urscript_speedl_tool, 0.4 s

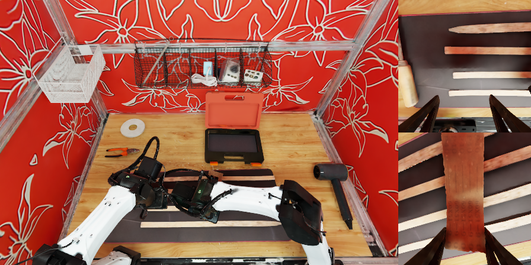R 14 820 315, 4 96 26, 94 5 -33, 58. L -178 775 330, 0 97 23, 100 0 1, 84. Camera 875, -1 76 65, 100 1 0

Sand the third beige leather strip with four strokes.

speedl(in_tool([0.001, 0.000, 0.000, 0.00, 0.01, 0.00]), a=5) # right
rq_move(143) # right
speedl(in_tool([0.000, 0.000, 0.000, 0.00, 0.00, 0.00]), a=5) # left
rq_move(32) # left
